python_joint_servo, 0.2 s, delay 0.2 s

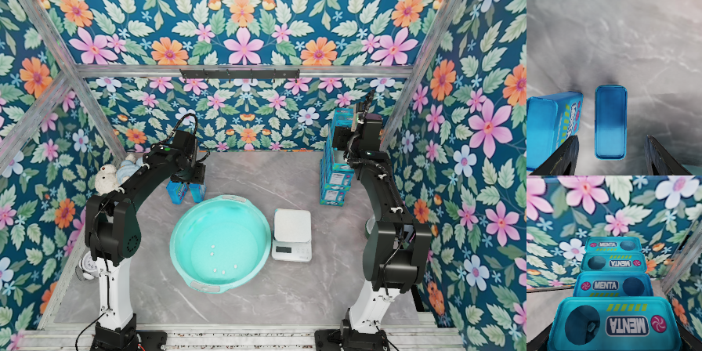R joints -5 103 93 -13 0 1, 554 -350 298, 91 -9 -41, -10 -100 0, 80. L joints -15 123 109 -50 -4 -8, 508 183 125, 43 -4 -90, -10 -100 0, 60. Camera -112 -61 905, 63 -1 -78, -1 -100 0
right.servo_j([-0.079, 1.794, 1.615, -0.232, 0.009, 0.025])
right.gripper.move(0.080)
left.servo_j([-0.254, 2.153, 1.901, -0.868, -0.070, -0.148])
left.gripper.move(0.060)

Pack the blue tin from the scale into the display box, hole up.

right.servo_j([-0.071, 1.821, 1.595, -0.226, 0.019, 0.025])
right.gripper.move(0.069)
